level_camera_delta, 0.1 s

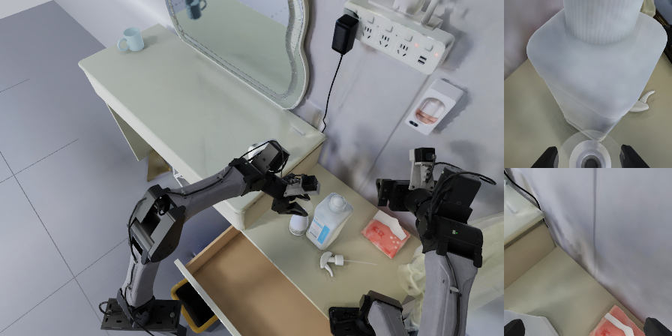R 359 634 381, 0 58 81, 100 3 -2, 92. L 149 772 389, 78 58 -21, -25 -1 -97, 48. Camera 932, 0 83 56, 100 0 0

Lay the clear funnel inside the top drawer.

R500500500 L500500500500500500494
